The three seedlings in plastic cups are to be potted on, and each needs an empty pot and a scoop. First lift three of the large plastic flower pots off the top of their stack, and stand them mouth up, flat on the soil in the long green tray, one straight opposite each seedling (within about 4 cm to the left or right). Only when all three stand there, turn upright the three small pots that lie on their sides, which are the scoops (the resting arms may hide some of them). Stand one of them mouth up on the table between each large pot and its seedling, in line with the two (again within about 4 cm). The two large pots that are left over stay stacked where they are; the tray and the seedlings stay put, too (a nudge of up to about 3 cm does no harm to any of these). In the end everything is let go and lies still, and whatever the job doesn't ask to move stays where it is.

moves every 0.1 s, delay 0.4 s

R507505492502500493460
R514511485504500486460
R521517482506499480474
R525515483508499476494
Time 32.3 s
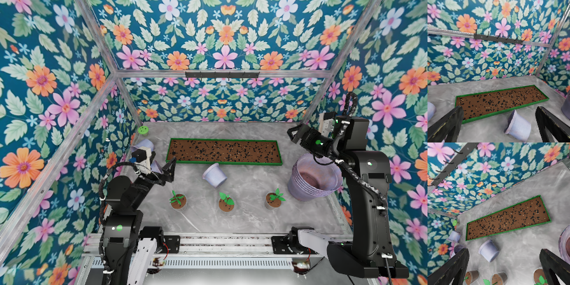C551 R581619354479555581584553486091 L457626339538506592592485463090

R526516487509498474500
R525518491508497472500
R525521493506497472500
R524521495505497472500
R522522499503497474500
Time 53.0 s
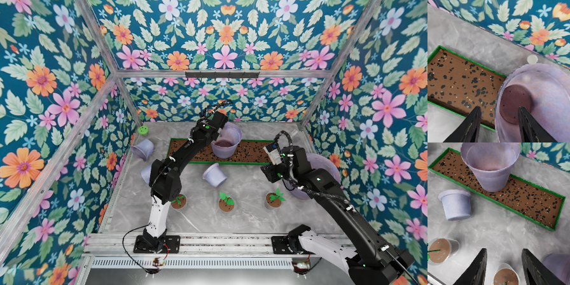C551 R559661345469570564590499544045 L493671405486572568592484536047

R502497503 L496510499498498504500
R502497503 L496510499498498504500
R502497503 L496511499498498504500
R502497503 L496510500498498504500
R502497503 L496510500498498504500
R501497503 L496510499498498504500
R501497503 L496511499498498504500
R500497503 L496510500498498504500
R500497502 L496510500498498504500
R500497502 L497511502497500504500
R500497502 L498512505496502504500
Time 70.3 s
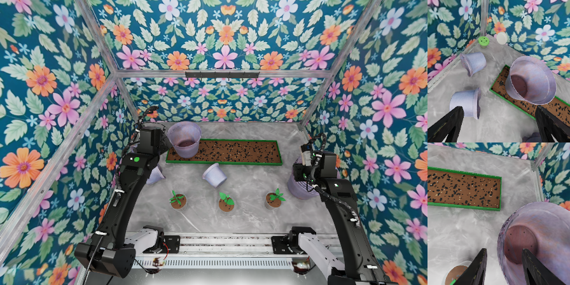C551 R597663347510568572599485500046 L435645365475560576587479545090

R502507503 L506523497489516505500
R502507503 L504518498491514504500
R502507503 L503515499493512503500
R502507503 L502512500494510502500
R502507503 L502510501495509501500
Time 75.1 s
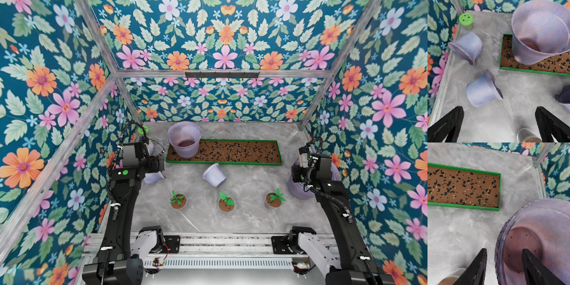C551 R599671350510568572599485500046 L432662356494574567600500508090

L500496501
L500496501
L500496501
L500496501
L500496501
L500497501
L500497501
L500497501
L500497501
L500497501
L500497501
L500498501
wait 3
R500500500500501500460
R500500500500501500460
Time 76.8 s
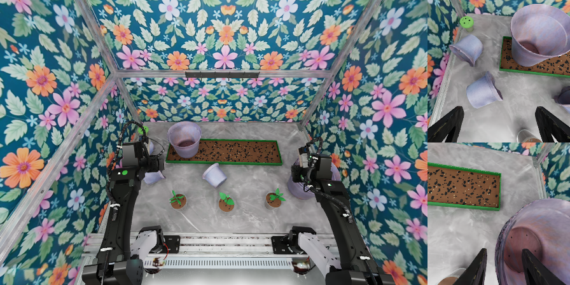C551 R599671350510568572599485500046 L432661356494573568600500508090

R500500500500501500475
hold
hold
hold
hold
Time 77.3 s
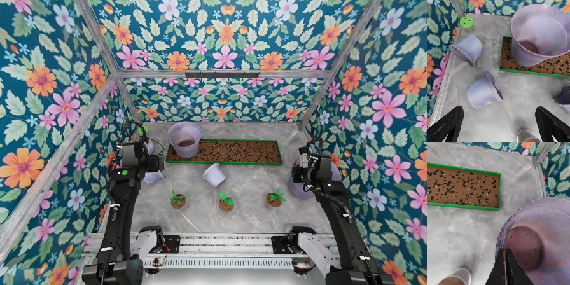C551 R599671350511568572599485499003 L432661356494573568600500508090

R498498496
R498495492
R498485492
R498475493
R498460496
R499450498
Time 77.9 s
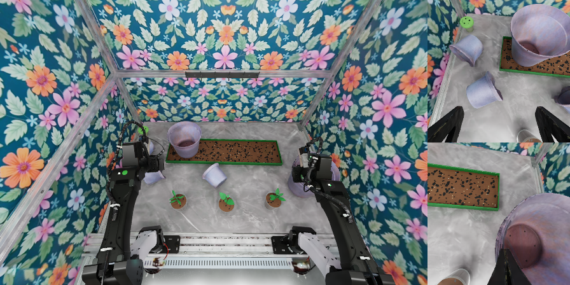C551 R599671349512568573599485499002 L432661356494573568600500508090

R499444499
R499443497
R499445495
R499447494497499500499
R500453493496499499499
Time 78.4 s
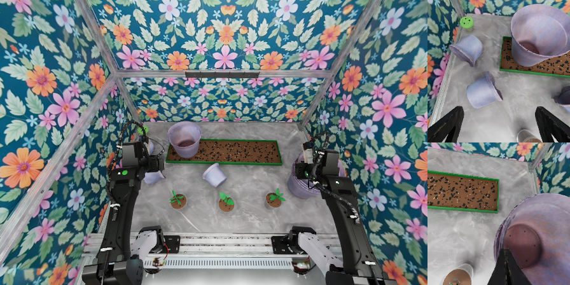C551 R599659349511567573599485499002 L432661356494573568600500508090

R500458493496500499499
R501476492496500499499
R501490492496500499499
R500500492496499499499
R501499495
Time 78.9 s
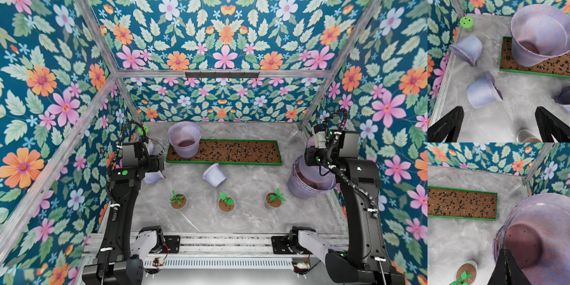C551 R598636350511566574599486499002 L432661356494573568600500508090

R501496498
R501494500
R501493500
R501493500
R501493500
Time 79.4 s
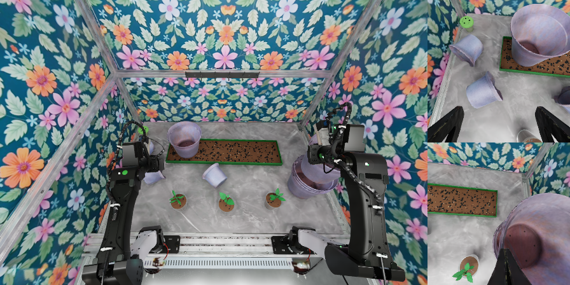C551 R598633348510569571599486499002 L432661356494573568600500508090

R501493500
R501493501
R501493501
R501496501
R501498500
R501498500
hold
R501498500
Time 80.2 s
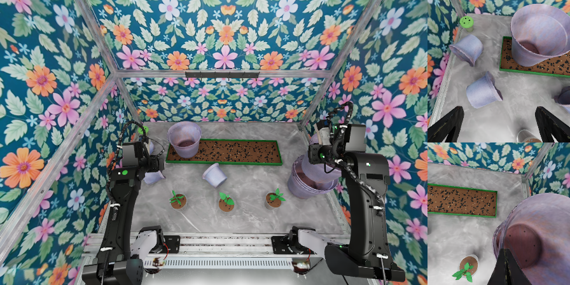C551 R598632348511569572599485500002 L432661356494573568600500508090

R501498501
R501498501
R500498501
R500498501
R500498500
R500498500
R492493510500494501499
R483487520498488502499
R476484529498481502499
R471486532498478501499
R468491529498475501499
R466491529499474501499
R466495530500473501499
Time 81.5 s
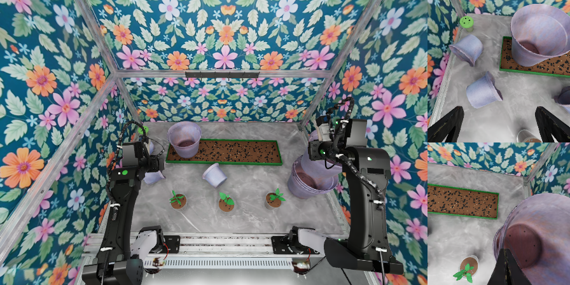C551 R597629352507569572599486505002 L432661356494573568600500508090

R465499531500472500499
R465505531502471500499
R466507531503471500499
R467513529503472501499
R468515529504473501499
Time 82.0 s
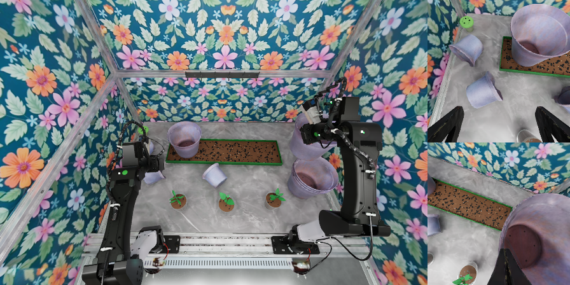C551 R588624367486570571594487531002 L432661356494573568600500508090

R468521524504473502499
R468526520504473502499
R469533516503474502499
R470537515502474503499
R472539513503475503499
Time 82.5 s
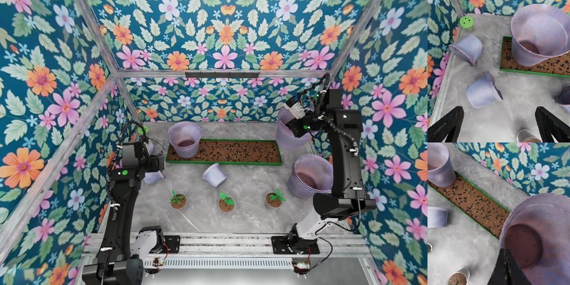C551 R579630378466570562580487558002 L432661356494573568600500508090

R473540511504476503499
R474541507505477503499
R476538506505478503499
R481526505505483503499
R485522503504486503499
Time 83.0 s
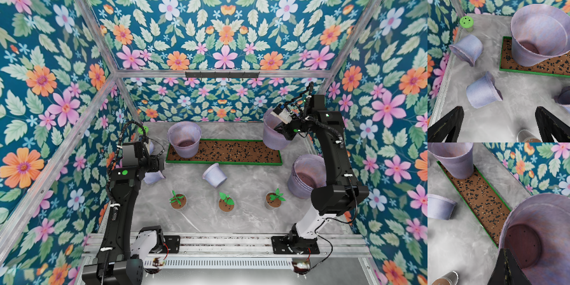C551 R572644383449570550561489578002 L432661356494573568600500508090

R488521501504488503499
R489522499502489503499
R491520498501491503499
R492516498500493502499
R493515498499495502499
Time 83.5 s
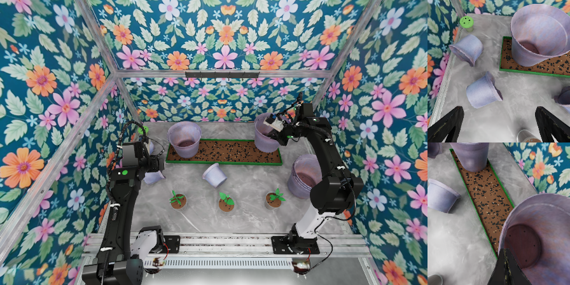C551 R568657385441569542546486588002 L432661356494573568600500508090

R493515498498496502499
R494516497497497502499
R495516497496498502499
R496517497496498502499
R495515497496498502499
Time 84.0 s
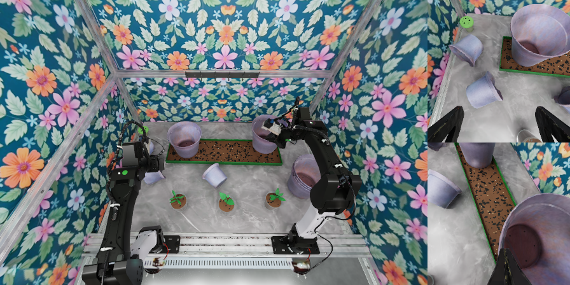C551 R567662385439568540540484590002 L432661356494573568600500508090

R495513497496498502499
R495510497497498502499
R495509497497498502499
R495509497497498502499
R494509497497498502499
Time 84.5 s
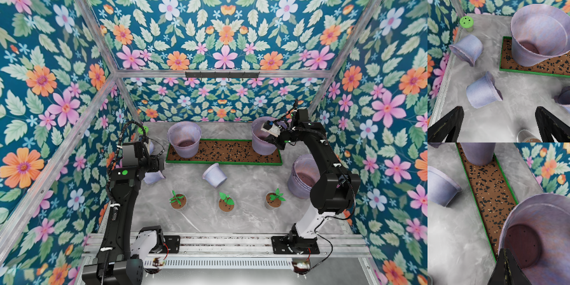C551 R567665384439569539540485591002 L432661356494573568600500508090

R494509497497498502499
R495509497497498502499
R495509496497499502499
R495509496497498502499
R495509496497498502499
R494507496497498502499
R494507496497498502499
R494507496497498502499
R495507496497499502499
R495507496497499502499
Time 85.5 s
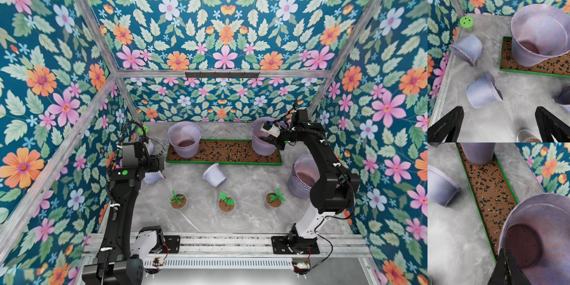C551 R567666385439569538540485591002 L432661356494573568600500508090

R496507497497499502499
R496505497498499502499
R496505498498499502499
R496505498498499502499
R496504497498499502499
R496504497498499502499
R496504497498499502499
R495504497498499502499
R495505497498499502499
R496504498498499502499
R497502498
R497502498
R497502498
R496502498
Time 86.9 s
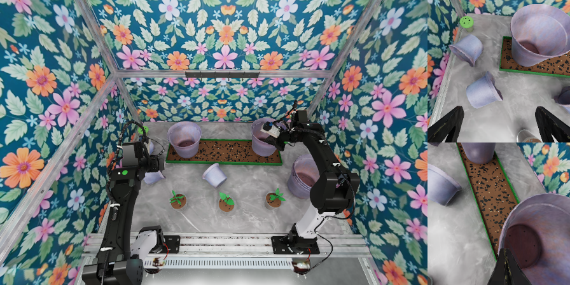C551 R567667384439569538540486591002 L432661356494573568600500508090

R496502498
R496502498
R496502498
R497502498
R497502498
R497502498
R494505497498499503499
R492508495497499504499
R492515495497499504499
R493517496498499503499
R495512498
R496509500
R496506501
R496507500
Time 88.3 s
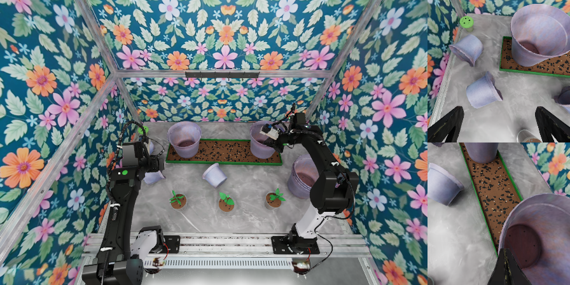C551 R566671383437569535539489591002 L432661356494573568600500508090

R496505499
R498505499
R500505498499501500499
R502506498498502499499
R503507497498502498499
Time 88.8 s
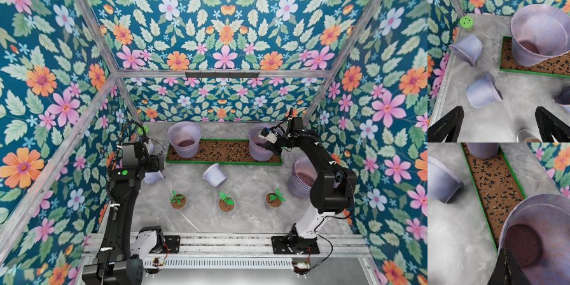C551 R566677383436569535539489592002 L432661356494573568600500508090

R503507497498502498499
R503506496497502498499
R503505495497502498499
R503505495496502498499
R503505495496502498499
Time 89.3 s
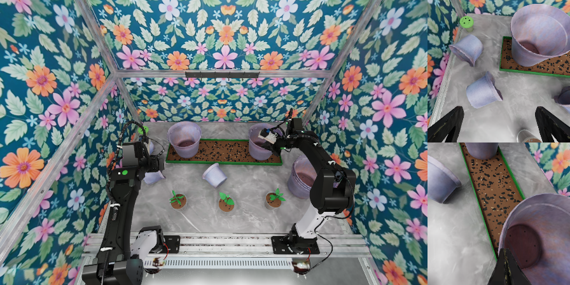C551 R566678384436567536538487592002 L432661356494573568600500508090

R503505495496502498499
R503505495496502498499
R503505495496502498499
R503505495497502498499
R503505495497502499499
R503505495497502499499
R503505495497502499499
R502504495497502499499
R502503495497502499540
R502501495496502499540
R502486494499501499531
R501470494504500500507
R502450492507502500500
R504432490510504499500
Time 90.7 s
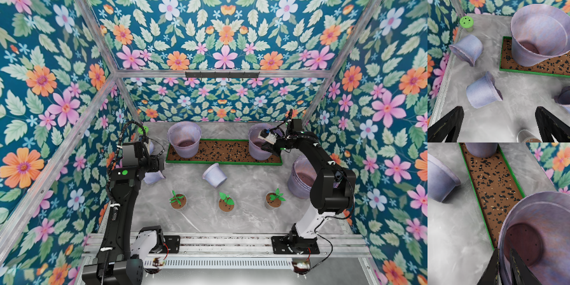C551 R566679383437569536539488591027 L432661356494573568600500508090

R510436483508511499500
R517451477505517499500
R524469473503521500500
R530481475502523501500
R530488475501522501500
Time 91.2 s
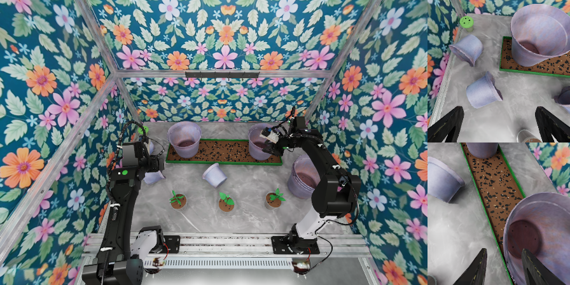C551 R567670380439570538541486590046 L432661356494573568600500508090

R529490475501520501500
R526487472503518500500
R524485470504517500500
R521481467507516500500
R520479466508515500500
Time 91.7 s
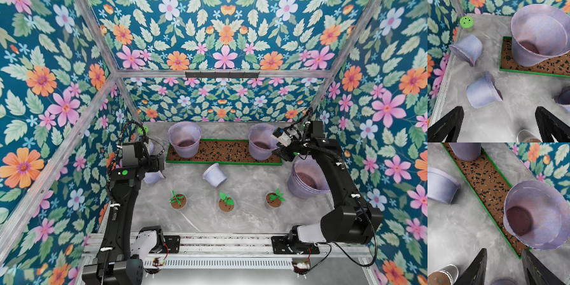C551 R576661367452570553562484577046 L432661356494573568600500508090

R519479466510515499500
R518480466510515499500
R519488466509517499500
R521493467508518500500
R525507478502520501500
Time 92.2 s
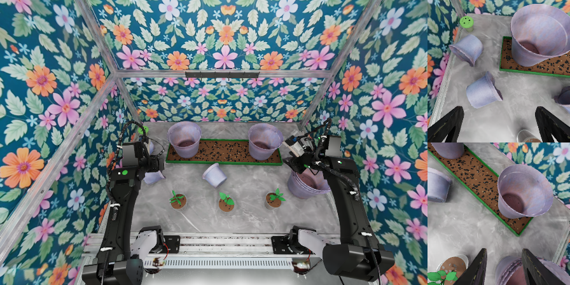C551 R584656353465567566576480561046 L432661356494573568600500508090

R527517490498520503500
R520515499497515503500
R517517505497513503500
R514511508499510502500
R514510509500510502500
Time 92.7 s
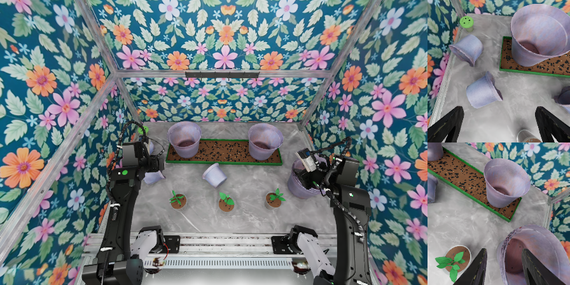C551 R591654339482561577587474541046 L432661356494573568600500508090

R513505510502508502500
R509502510503506501500
R506500510504504501500
R504500510504502501500
R503500510503502501500
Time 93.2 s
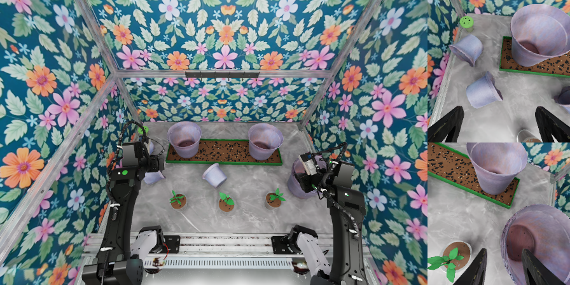C551 R596664338490568573594482530046 L432661356494573568600500508090

R502499509503501501500
R501499509504501501500
R502498509504501500500
R501496509504500500500
R502493509505500499500
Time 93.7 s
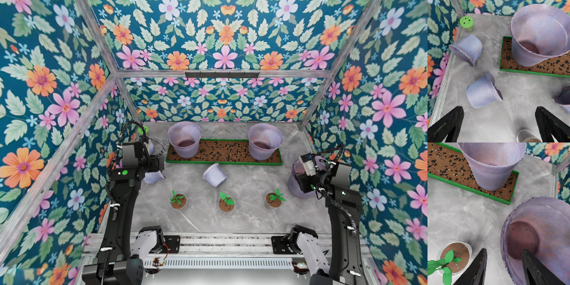C551 R598668339492570571595485526046 L432661356494573568600500508090

R502491509506500499500
R501491508506500499500
R501492508505500499500
R501492508505500499500
R501492508505499499500
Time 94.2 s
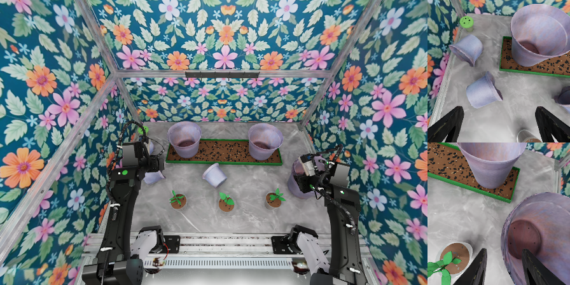C551 R598670339492571570596487525046 L432661356494573568600500508090

R501492508505499499500
R501492508505499499500
R501492508505499499500
R501492508505499499500
R501492508505499499500
R501493507504499499500
R500494505503499500500
R499496503
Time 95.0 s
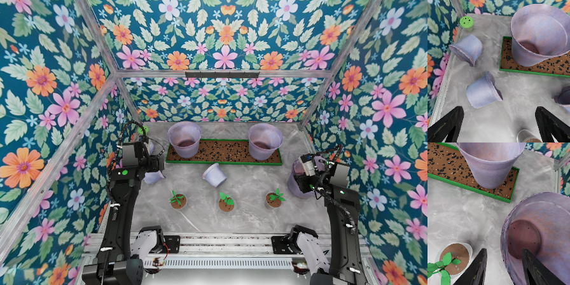C551 R598670339492571570596487524046 L432661356494573568600500508090

R499496502
R498496502
R498497502
R498497502
R499497501
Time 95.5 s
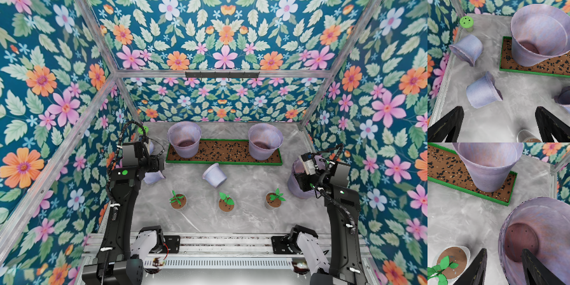C551 R598669340493569572596485524046 L432661356494573568600500508090

R499497501
R499497501
R499497501
R499497501
R498497501
R498500504
R497503508502497500500
R499507509
R499509508
R499507507
R498505507
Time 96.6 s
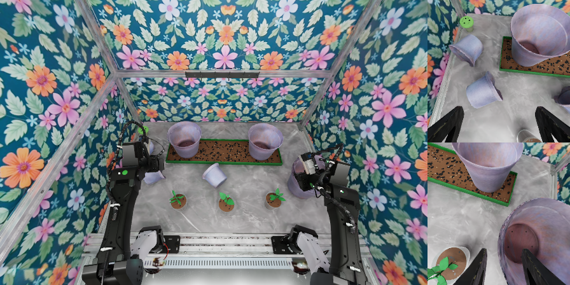C551 R599669341492569572596485524046 L432661356494573568600500508090

R500504505
R501504505502499500500
R501505503
R500503503
R500500502
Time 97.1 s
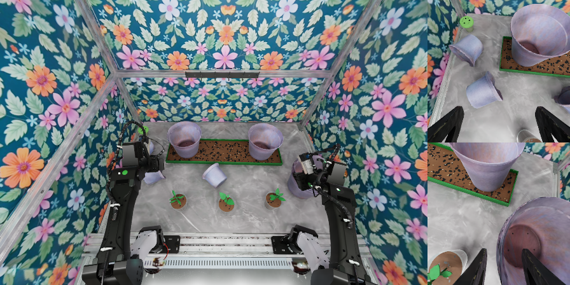C551 R599673343492569572596486525046 L432661356494573568600500508090

R500498502
R500498501
hold
hold
R500499501501500499460
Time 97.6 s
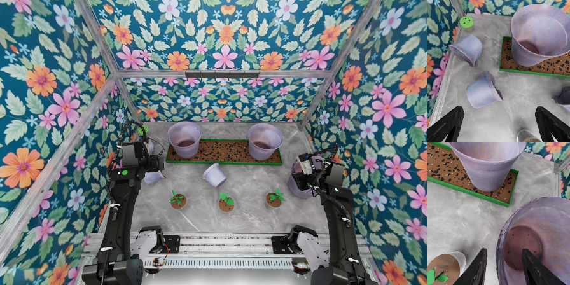C551 R599675344492569572596486525046 L432661356494573568600500508090

R500499501501500499460
R500499500501500500475
R500499500500500500495
hold
hold
hold
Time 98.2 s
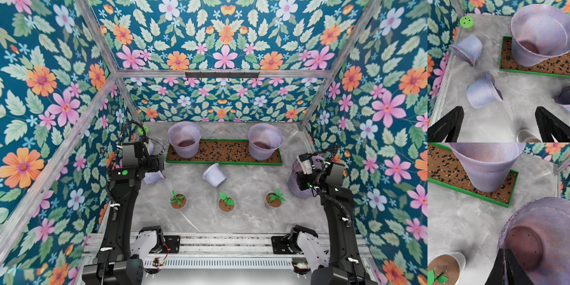C551 R599675344492568573596485525005 L432661356494573568600500508090

R498497496
R498495492
R498484492
R497473493
R498458495
R500450498
R500444498
R500442496
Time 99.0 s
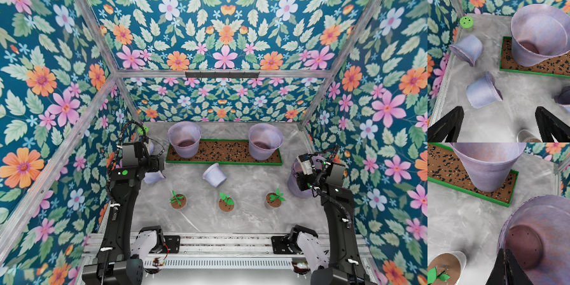C551 R599673343491569572596486525004 L432661356494573568600500508090

R498443495
R498445493
R497452492
R498456492
R497473492
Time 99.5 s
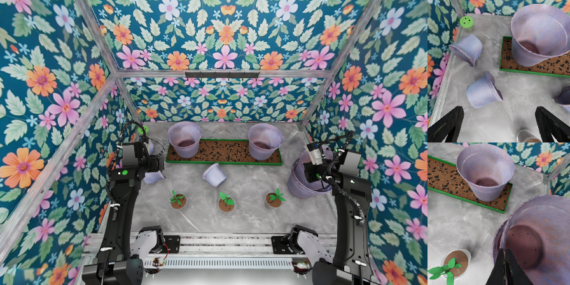C551 R599653344492567573596485524004 L432661356494573568600500508090

R498488492
R498499492
R499499494
R499496497
R500495498
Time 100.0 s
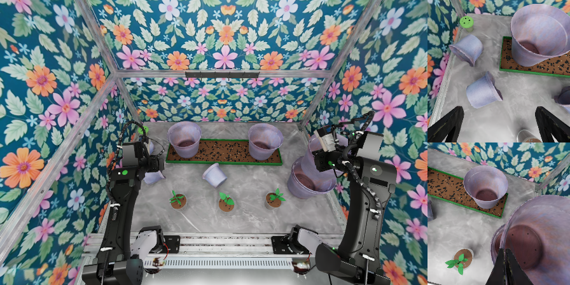C551 R599635345492567574596486524004 L432661356494573568600500508090

R500494499502499498497
R500494499502499498497
R500494499502499498497
R500494499502499498497
R500494499502499498497
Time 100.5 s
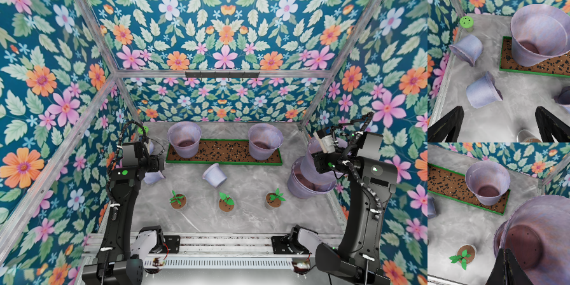C551 R599636343491570571596487524004 L432661356494573568600500508090

R500494499502499498497
R500494499502499498497
R500494500
R500496500
R500497500
R500498500
R500498500
R489493507500494500497
R479488514500489501497
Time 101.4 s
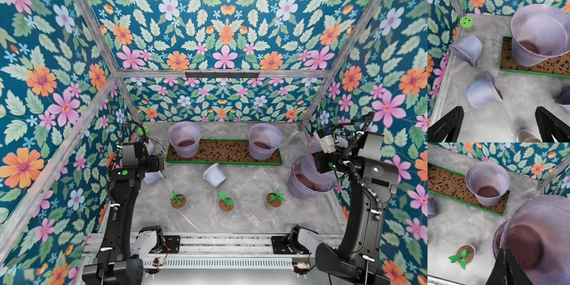C551 R599635343491569572596486525004 L432661356494573568600500508090

R469485520499484501497
R465487521498483501497
R464489520498483501497
R465490520498484501497
R465491520498484501497
R464492521498485501497
R463494520498485501497
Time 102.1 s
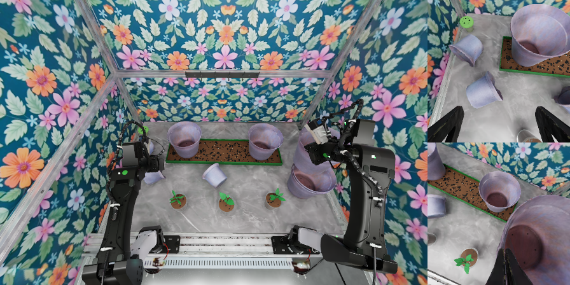C551 R590630350480569569591487540004 L432661356494573568600500508090

R462495518498485501497
R462496517499485502497
R461497517499486502497
R460500517499486502497
R459500517499486501497
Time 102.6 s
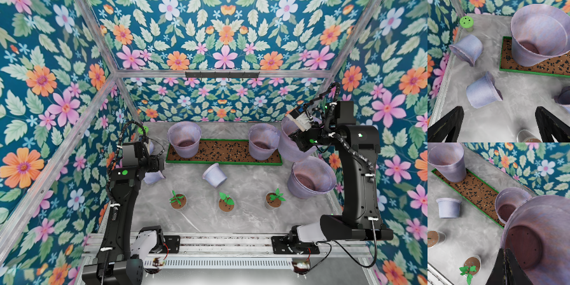C551 R576626360465570562580488559004 L432661356494573568600500508090

R460502517500486501497
R460503516500486502497
R460503515502487502497
R459501516504487503497
R457499515506486503497
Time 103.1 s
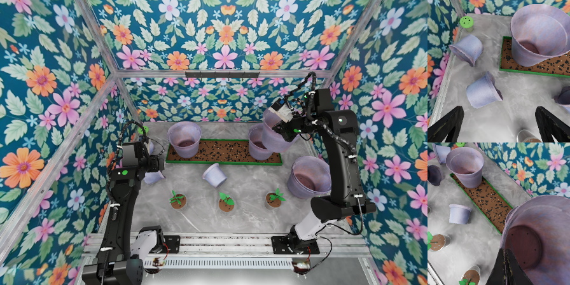C551 R561624368453569555568488572004 L432661356494573568600500508090

R456497517508486504497
R454498516509485504497
R453500514509485504497
R453504511509484503497
R454508510508484503497
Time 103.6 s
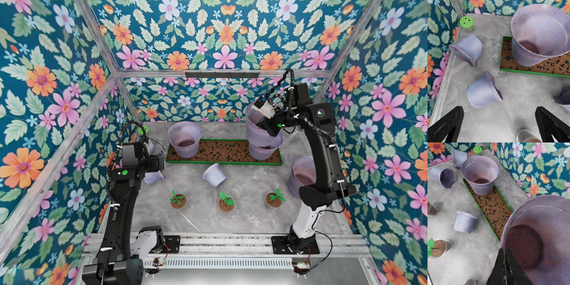C551 R546625374443567548555487583004 L432661356494573568600500508090

R455513510508484503497
R456520510506485502497
R459529511504486500497
R463531510503487500497
R469536510502488499497
